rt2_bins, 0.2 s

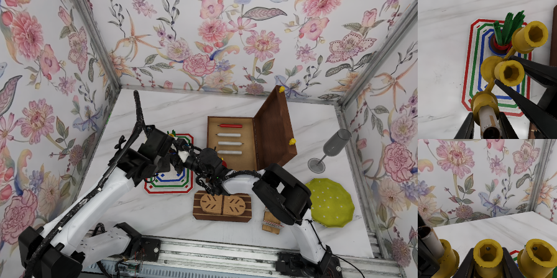R 309 222 171, 35 94 2, 93 -35 4, 26. L 254 240 188, 53 13 -84, 22 -98 -2, 26. Camera -101 41 899, 54 4 -84, 9 -100 2

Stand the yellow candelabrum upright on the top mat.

0 128 128 128 127 129 129 222 128 128 129 128 128 128 242
